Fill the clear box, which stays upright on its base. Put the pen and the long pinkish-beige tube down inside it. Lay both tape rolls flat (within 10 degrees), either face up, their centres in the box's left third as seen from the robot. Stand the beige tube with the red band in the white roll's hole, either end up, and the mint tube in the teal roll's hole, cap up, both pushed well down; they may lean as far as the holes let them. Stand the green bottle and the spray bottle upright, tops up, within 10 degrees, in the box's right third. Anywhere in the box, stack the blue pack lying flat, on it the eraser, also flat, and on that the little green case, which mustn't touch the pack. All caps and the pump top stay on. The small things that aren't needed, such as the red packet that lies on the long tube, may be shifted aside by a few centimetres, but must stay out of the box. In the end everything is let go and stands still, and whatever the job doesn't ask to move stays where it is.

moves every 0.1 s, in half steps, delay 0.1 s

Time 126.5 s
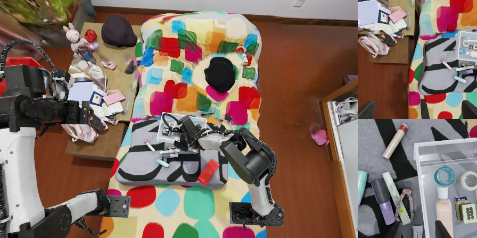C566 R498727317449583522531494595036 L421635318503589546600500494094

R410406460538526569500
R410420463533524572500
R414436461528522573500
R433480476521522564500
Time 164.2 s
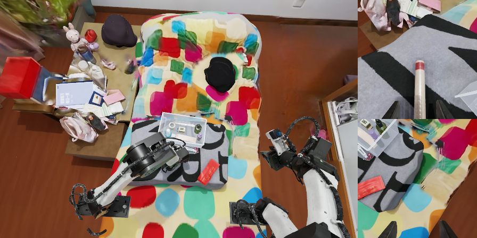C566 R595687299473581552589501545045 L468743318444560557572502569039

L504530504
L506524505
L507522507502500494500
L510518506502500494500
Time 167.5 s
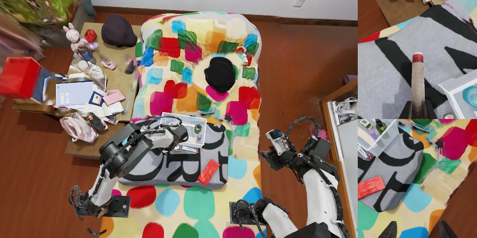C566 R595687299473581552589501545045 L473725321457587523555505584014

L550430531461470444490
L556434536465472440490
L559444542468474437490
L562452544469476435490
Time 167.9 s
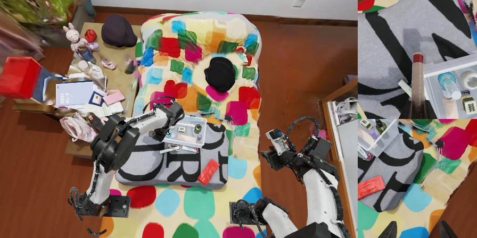C566 R595687299473581552589501545045 L480716330483598505541503591014

L562466547471480434490
L565480547471484434490
L567490551473488434490
L573490559479490430490
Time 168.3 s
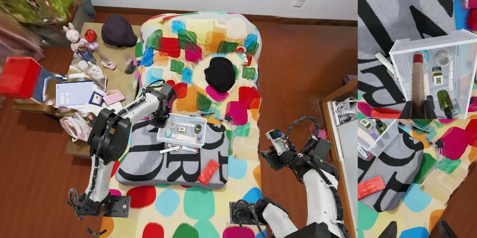C566 R595687299473581552589501545045 L489713342517598494530501595014

L572502567486494429490
L571512574493494427490
L559532566497496431490
L550544558500498436490
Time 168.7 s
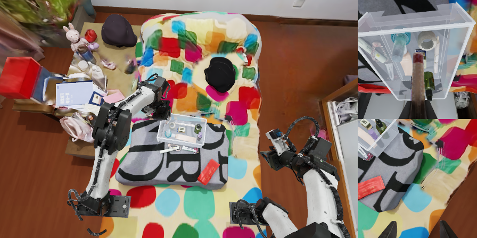C566 R595687299473581552589501545045 L494718350541591489525500597014

L533544535500498452490
L516544515496498465490
L513524506497498476490
L512508505498500482490
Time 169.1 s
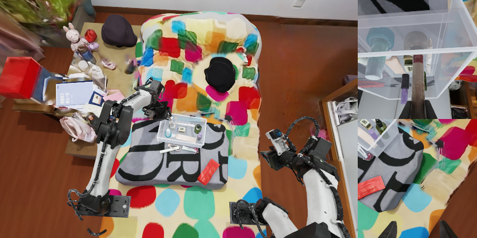C566 R595687299473581552589501545045 L495726352553584487523500597014

L515496508500500484490
L513494509502500486490
L512494508501500487490
L510494506501500487490
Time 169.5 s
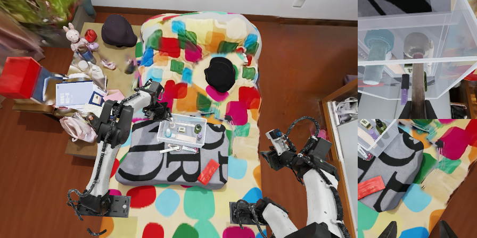C566 R595687299473581552589501545045 L496726352555582488523499597014

L507496504501500490490
L504500504500500494490
hold
hold
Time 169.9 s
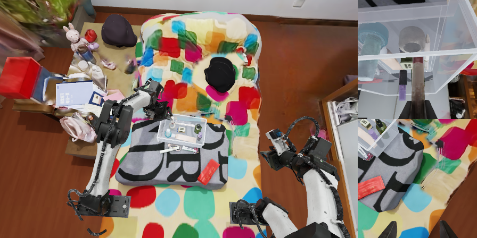C566 R595687299473581552589501545045 L497726353559580488523498597014

hold
L500496503
L500494503
L500494503
L500494503
L500496503
L500496503
L500496503
L500496503
L500496503
L500496503
hold
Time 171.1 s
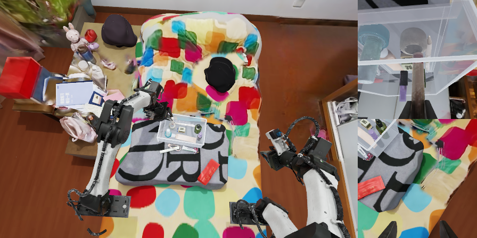C566 R595687300473581552589501545045 L497726353559580487523498597014

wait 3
L497500497
L496502496496500502490
L496502496
L496502499
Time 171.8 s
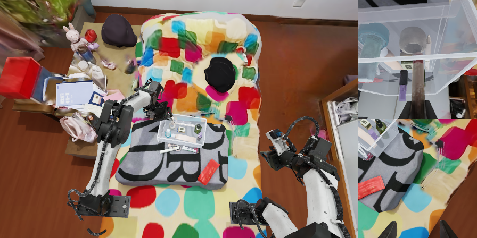C566 R595687300473581552589501545045 L497726353559580487524498597014

L496506496
L496508496
L496508496
L498508496
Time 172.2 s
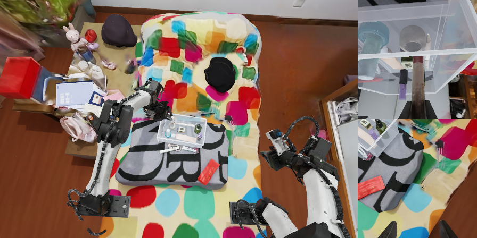C566 R595687300473581552589501545045 L497725353559580487523499597014

L498508496
L498506496
L500506497
L499504499
hold
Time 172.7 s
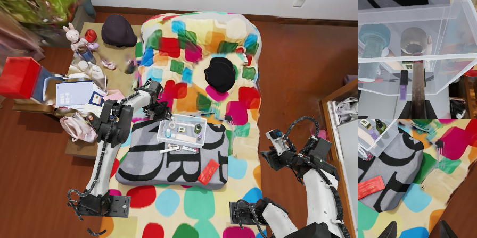C566 R595687300473581552589501545045 L497726353559580486523499597014

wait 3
L500504497
L500510494497500500490
L498516493
L498516493
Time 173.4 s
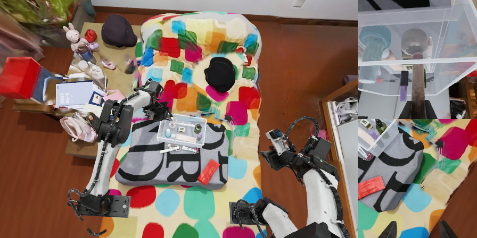C566 R595687300473581552589501545045 L496727353558580486523500597014

L499516492496500502490
L499516492
L498520490496500502490
L499518492
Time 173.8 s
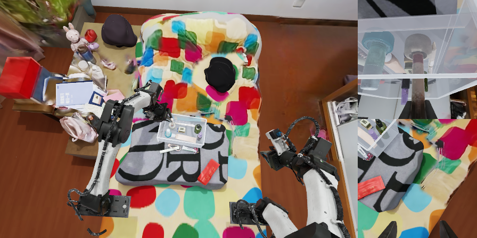C566 R595687300473581552589501545045 L496729352558580484523502597014

L498518490496500502490
L498518490496500502490
L498520490496500502490
L498518490
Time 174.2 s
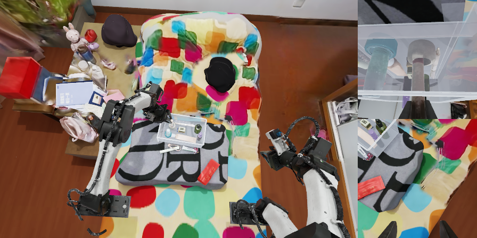C566 R595687300473581552589501545045 L496731351557580483523504597014

L498518490496500502490
L498518490496500502490
L497520489495500503490
L498518490
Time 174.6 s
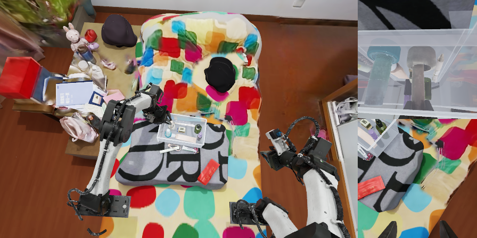C566 R595687300473581552589501545045 L495734350557580481523506597014

L498512493
L500508494
L500508494
L500508494
L500508494
L500508494
L500508494
L500508494
L500508494
L500508494
L500508494
L498508496
L498506496
L498506496
L500500500500500500490
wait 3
L501500499500500500527
L501500499500500500527
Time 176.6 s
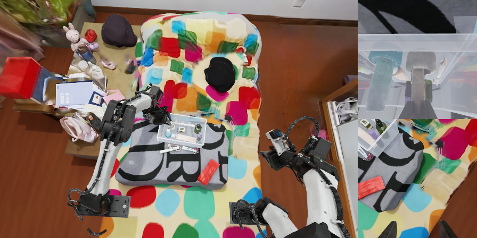C566 R595687300473581552589501545045 L495734349557580481523507597020

L500500500500500500519
L502488507
L505482510
L505482510
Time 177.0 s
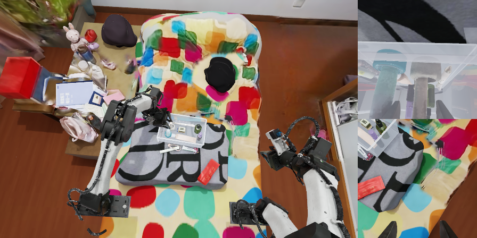C566 R595687300473581552589501545045 L495737348556580479523509597039

L501440520511504497500
L498398530518506495500
L483370525536524489500
L469348526554542487500
L445360510567552485500
L429388493572558489500
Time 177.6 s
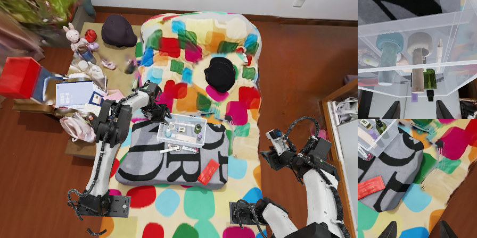C566 R595687300473581552589501545045 L492721349557581485537491592039

L419424476570560493500
L424438480578562494500
L428442484583566494500
L428438487586566496500
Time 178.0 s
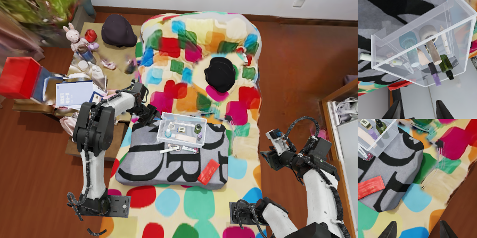C566 R595687300473581552589501545045 L478714339556582490559469574039

L430436491588568498500
L429438490591568500500
L427440489590568505500
L427444486588568509500
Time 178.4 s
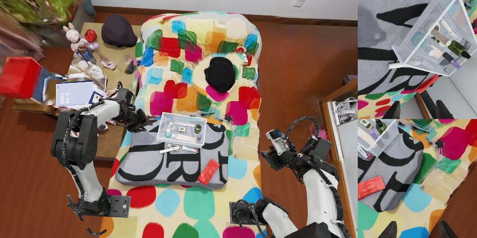C566 R595687300473581552589501545045 L466709331556583500576449541039

L427444486589568512500
L427444483586568515500
L425446479585568519500
L424446478584566523500
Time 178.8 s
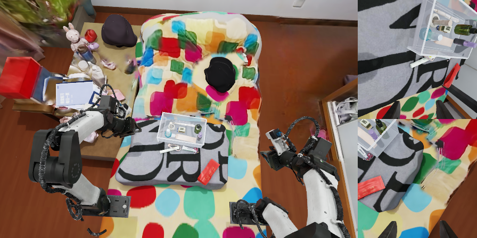C566 R595687300473581552589501545045 L453703324553584512584446499039

L422448471580564528500
L419450468577562531500
L417450461572556537500
L414452453565552539500
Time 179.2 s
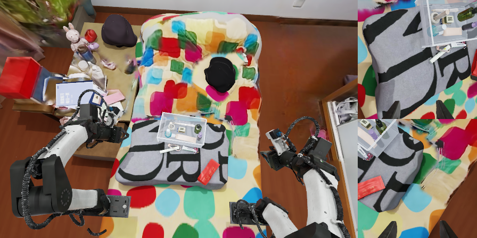C566 R595687300473581552589501545045 L440697318548583528585464462039

L415452448555540541500
L415452448548530540500
L428458460537516533500
L442464472528506525500
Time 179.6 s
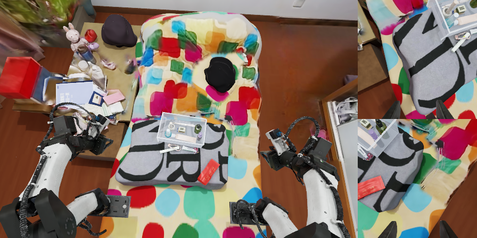C566 R595687300473581552589501545045 L425690311536583543585491448039

L468478488518506516500
L487486494512506511500
L497490497507506507500
L497490500509504505500
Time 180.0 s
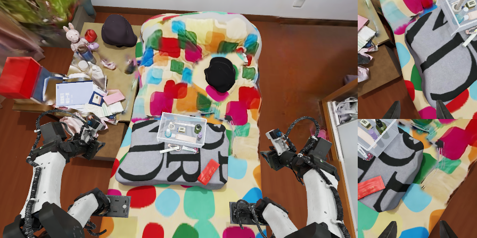C566 R595687300473581552589501545045 L421689309532583546584497447039

L497488503509504505500
L497488503509504505500
L497490503507502504500
L497494503
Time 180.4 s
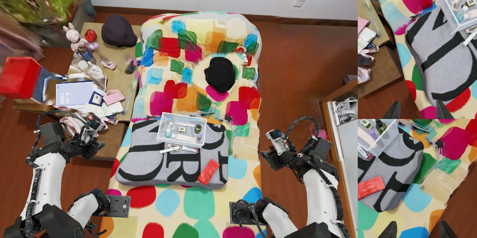C566 R595687300473581552589501545045 L421688309531582548584500445039

hold
hold
hold
hold
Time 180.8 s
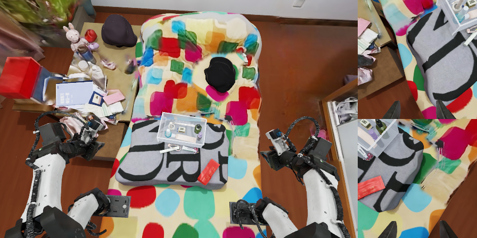C566 R595687300473581552589501545045 L421688309531582548584500445039

hold
hold
hold
hold
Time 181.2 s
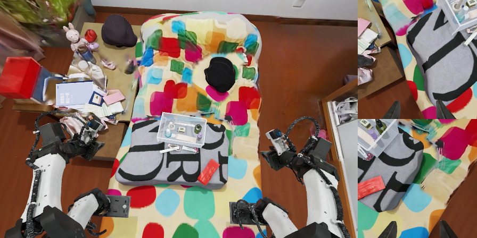C566 R595687300473581552589501545045 L421688309531582548584500445039

hold
hold
hold
hold
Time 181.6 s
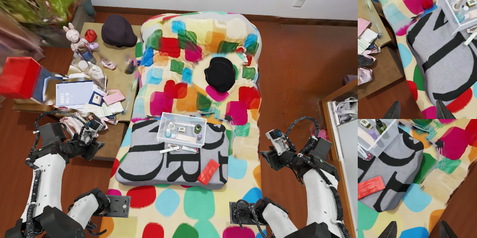C566 R595687300473581552589501545045 L421688309531582548584500445039

hold
hold
hold
hold
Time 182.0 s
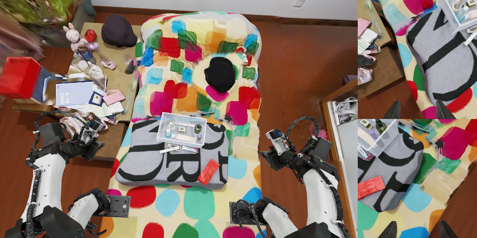C566 R595687300473581552589501545045 L421688309531582548584500445039

done
